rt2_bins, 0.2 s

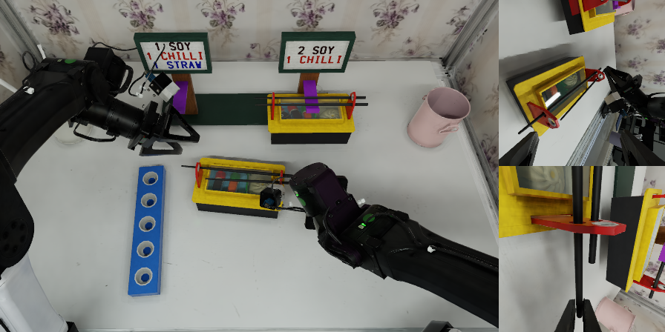R 311 -145 94, 73 -3 -68, 68 -5 73, 6. L 370 118 166, -7 -83 -55, -22 -52 82, 80. Camera 8 -9 717, 49 0 -87, 0 -100 0

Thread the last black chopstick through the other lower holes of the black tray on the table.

0 129 132 128 128 128 128 255 128 128 128 128 128 128 10
